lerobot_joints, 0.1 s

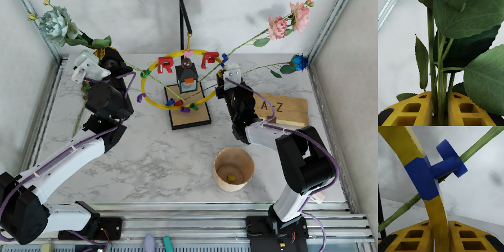R joints 25 99 50 48 12 -7, 478 -141 225, 98 19 -2, 19 -97 13, 10. L joints -32 75 58 39 -52 -21, 381 214 422, 91 34 23, 13 -77 62, 10. Camera -158 -9 950, 50 -1 -87, -1 -100 1
{"right_j1.pos": 24.5, "right_j2.pos": 98.6, "right_j3.pos": 49.5, "right_j4.pos": 48.4, "right_j5.pos": 11.9, "right_j6.pos": -7.2, "right_grip.pos": 11, "left_j1.pos": -32.1, "left_j2.pos": 74.7, "left_j3.pos": 58.0, "left_j4.pos": 39.3, "left_j5.pos": -51.8, "left_j6.pos": -21.4, "left_grip.pos": 11}

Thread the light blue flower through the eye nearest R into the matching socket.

{"right_j1.pos": 24.5, "right_j2.pos": 98.6, "right_j3.pos": 49.5, "right_j4.pos": 48.4, "right_j5.pos": 11.9, "right_j6.pos": -7.2, "right_grip.pos": 0, "left_j1.pos": -34.1, "left_j2.pos": 77.4, "left_j3.pos": 55.3, "left_j4.pos": 47.5, "left_j5.pos": -55.7, "left_j6.pos": -19.4, "left_grip.pos": 0}
